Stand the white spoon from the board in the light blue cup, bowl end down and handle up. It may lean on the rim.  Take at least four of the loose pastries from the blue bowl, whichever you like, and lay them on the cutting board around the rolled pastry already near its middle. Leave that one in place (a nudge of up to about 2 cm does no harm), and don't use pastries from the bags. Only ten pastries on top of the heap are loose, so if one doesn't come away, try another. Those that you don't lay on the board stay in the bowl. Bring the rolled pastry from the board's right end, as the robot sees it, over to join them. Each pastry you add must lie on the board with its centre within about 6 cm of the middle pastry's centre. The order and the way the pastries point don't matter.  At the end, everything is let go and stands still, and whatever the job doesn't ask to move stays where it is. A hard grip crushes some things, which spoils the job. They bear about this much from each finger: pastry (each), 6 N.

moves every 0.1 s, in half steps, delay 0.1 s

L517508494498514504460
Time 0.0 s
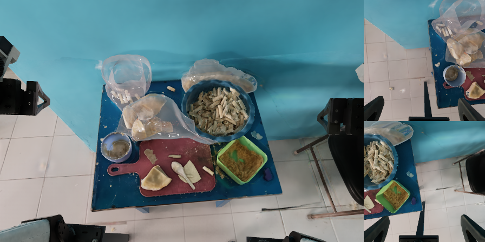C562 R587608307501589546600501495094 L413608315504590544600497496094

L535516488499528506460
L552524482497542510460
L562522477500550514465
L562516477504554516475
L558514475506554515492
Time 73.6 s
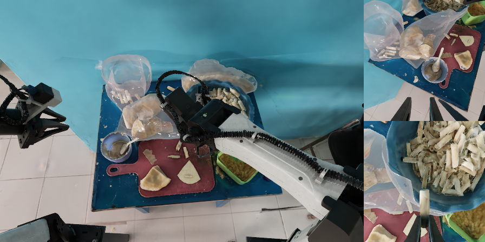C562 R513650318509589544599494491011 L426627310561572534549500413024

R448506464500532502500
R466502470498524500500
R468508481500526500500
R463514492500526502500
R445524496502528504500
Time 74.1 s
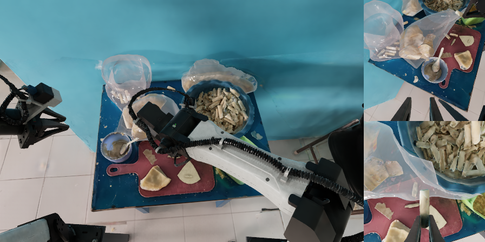C562 R501654314511590542598497479011 L426627310561572534549500413024

R456520489502522502500
R461526496502522502500
R463528508504524504500
R458536517505524506500
R470548515504518502500
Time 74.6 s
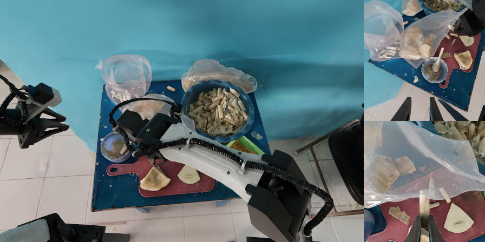C562 R490662314513591540595501468011 L426627310561572534549500413024

R484548516504512500500
R494536519506508501500
R498530522506506501500
R510532519504504498500
R518536514501504494500
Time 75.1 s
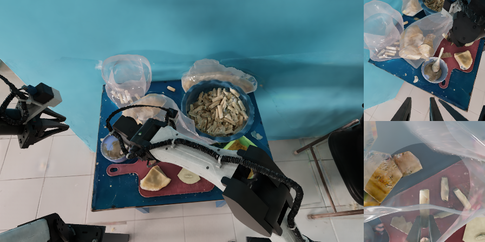C562 R486672316513591541593503464011 L426627310561572534549500413024

R523532509499504492500
R523526507499504492500
R521522506499502492500
R521522504499502492500
R521524504499502490500
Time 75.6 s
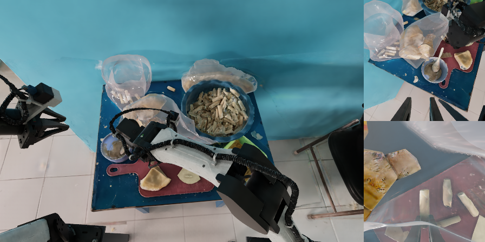C562 R487677317513591540593503463011 L426627310561572534549500413024

R520524502499502490500
R520520502499502490500
R524516501499502490500
R522512502499502490500
R520508502499502492500
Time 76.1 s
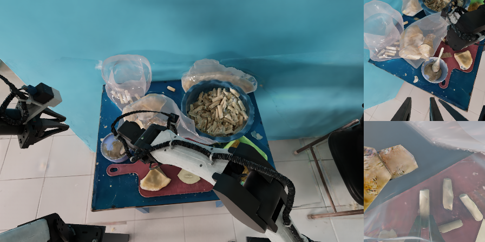C562 R487680316514591540593502463011 L426627310561572534549500413024

R519506504499502492500
R519506504499502492500
R521506504499502492500
R521506504499502492500
R518506502499502492500
R514504500499500492500
R512502497499500494500
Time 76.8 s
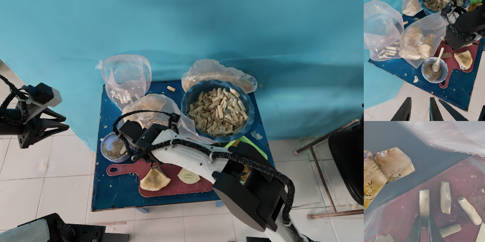C562 R489680317516590540593501462011 L426627310561572534549500413024

R510500497
R508498495
R506498495
R506498495
R502498498
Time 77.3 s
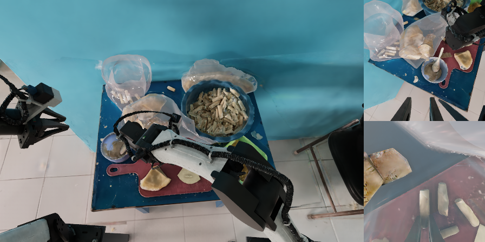C562 R490681317517590540592499462011 L426627310561572534549500413024

hold
hold
hold
hold
R498498500500500500507
R498498500500500500507
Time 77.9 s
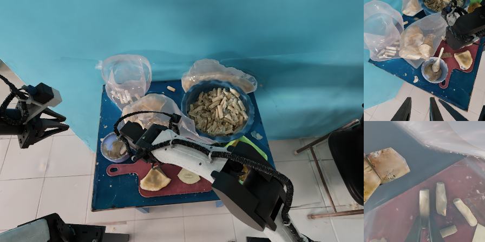C562 R490681317518590539592498462012 L426627310561572534549500413024

R498498500500500500505
R496498500
R496498500
R496498502
R496486502
R496476502
R492446497502504502500
R489418491504508504500
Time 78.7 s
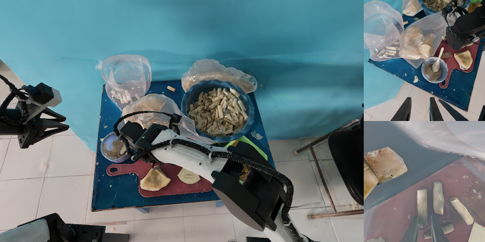C562 R491680316519590538592496462017 L426627310561572534549500413024

R504384483507520505500
R523364471509532505500
R559358473509536505500
R591352484511536507500
R601374507511536507500
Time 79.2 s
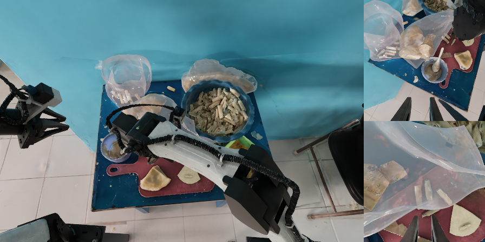C562 R493664315524590538588497452017 L426627310561572534549500413024

R602404527511536505500
R597436537508536503500
R565460523506524501500
R548464533506522503500
R544464549509522505500
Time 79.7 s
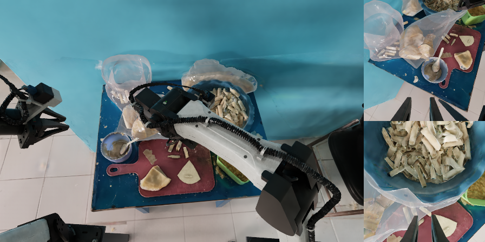C562 R509652321531588535577499436017 L426627310561572534549500413024

R544464570511524507500
R537476560508520503500
R529502561506518501500
R519518562504516502500
R514520575506516503500
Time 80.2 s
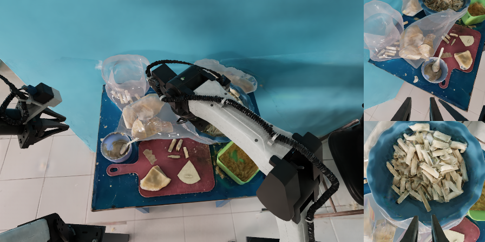C562 R516648333533587536568504427017 L426627310561572534549500413024

R514512567507514505500
R513514561509512505500
R506516550509510505500
R499518548511508507500
R497518549511506509500
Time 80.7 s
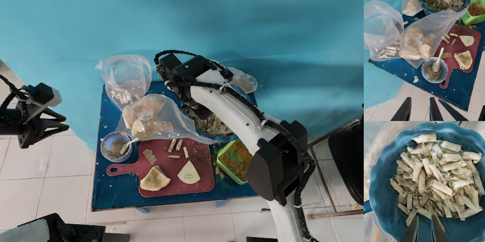C562 R520653343535587534562505422017 L426627310561572534549500413024

R497512545513506509500
R496510535511504507500
R497512525507502505500
R498514518504502504500
R502518516502502502500
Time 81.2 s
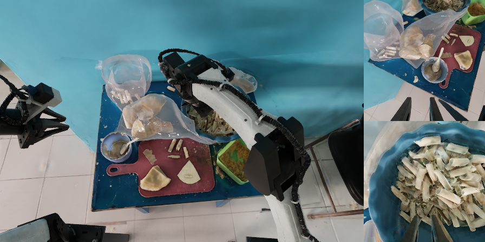C562 R521655347535587534560507420017 L426627310561572534549500413024

R506522513502500500500
R505524511500500500500
R503522510
R501514512
R499514510
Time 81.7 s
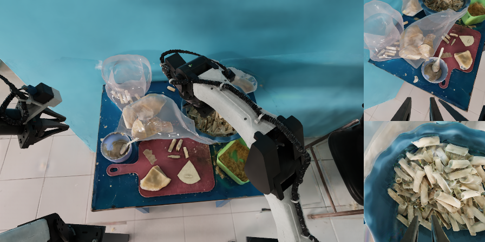C562 R522657347536587533560505420017 L426627310561572534549500413024

R499514510
R497512510
R497512510
R497508510
R499508506
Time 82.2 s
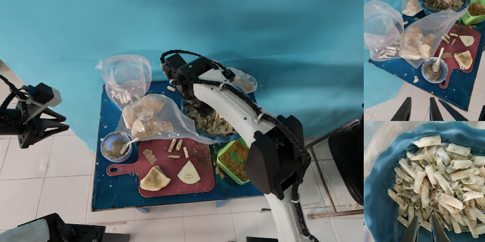C562 R522658347536587534560506420017 L426627310561572534549500413024

R498506504
hold
hold
hold
hold
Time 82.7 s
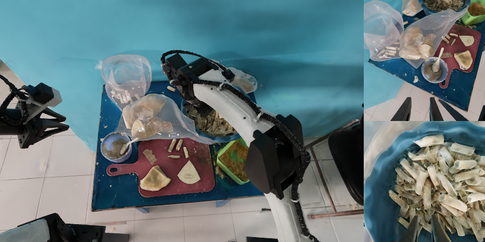C562 R522659348535587534560507420017 L426627310561572534549500413024

hold
R502504502502502500500
R503508506502504502500
R507514507
R511514507
R511516505
R507510505
R503502508
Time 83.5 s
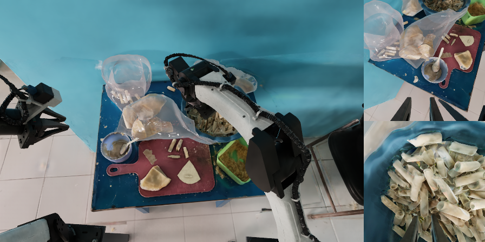C562 R524663349536587533559506419017 L426627310561572534549500413024

R501500508
R501498506
R503496506
R502496504502500502500
R504496502500500500500
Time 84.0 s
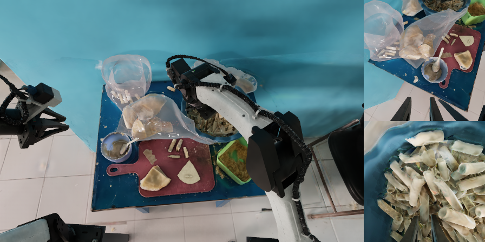C562 R525665349536587533558507419017 L426627310561572534549500413024

R502494502
R502494500
R500494500
R500494500
R502494500
R500494500
R500494500
R500494500
R500494500
R500494500
R500494500
R500494500
R500494500
R500494500
R500494500
R502496500
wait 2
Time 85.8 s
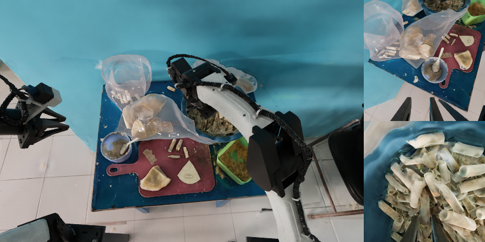C562 R525665350536587533558507419017 L426627310561572534549500413024

hold
hold
hold
hold
R500498498500500500492
R498498498500500500492
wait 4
R496486496
R491476493
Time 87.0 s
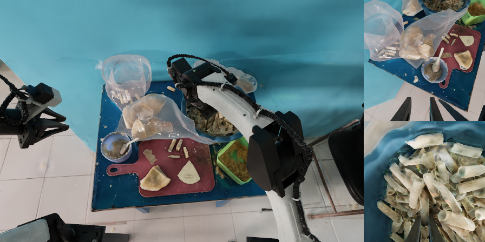C562 R525664350536587533558506419010 L426627310561572534549500413024

R491450491
R491432489
R490430481500492500500
R491440473498484498500
R496462460493468493500
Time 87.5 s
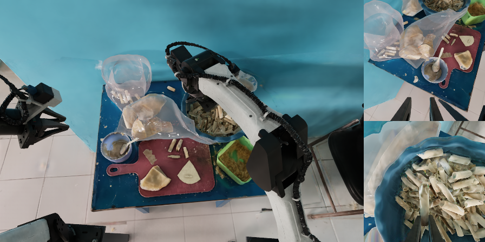C562 R524654350535587535559508420010 L426627310561572534549500413024

R495460458495456494500
R492462463498448498500
R481464478502444504500
R472474485505440506500
R468484485505440506500
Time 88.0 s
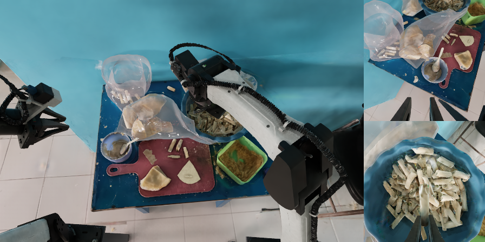C562 R527649341532588536577498437010 L426627310561572534549500413024

R458486485505438509500
R450484485508438515500
R450482483510438517500
R452482481510442515500
R454482485510452515500
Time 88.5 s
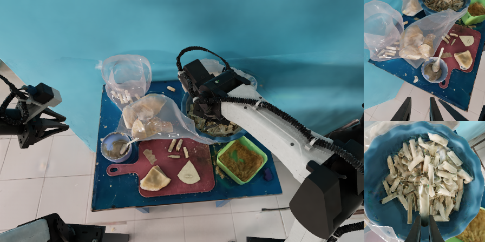C562 R525649334519589541594495466010 L426627310561572534549500413024

R461484490510460513500
R467488492509468511500
R473490493507474509500
R475488493509476507500
R477488491509478507500
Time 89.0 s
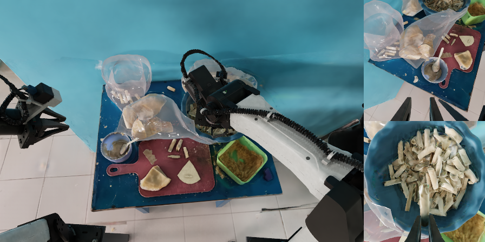C562 R524649330511590542599495485010 L426627310561572534549500413024

R479488488509478507500
R477486495509484509500
R476486503509488511500
R475488507510492513500
R475488507510494513500
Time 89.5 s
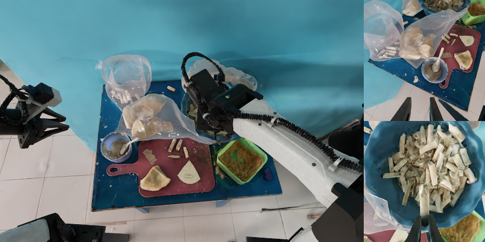C562 R525649328510590542599492493010 L426627310561572534549500413024

R475488507510494513500
R475488507510494513500
R477488507508496513500
R483490508507496511500
R489494507505498508500
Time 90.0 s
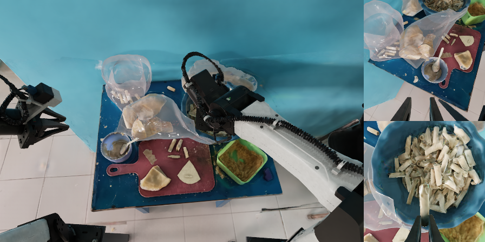C562 R523648328507590544600495495010 L426627310561572534549500413024

R494498503
hold
hold
hold
hold
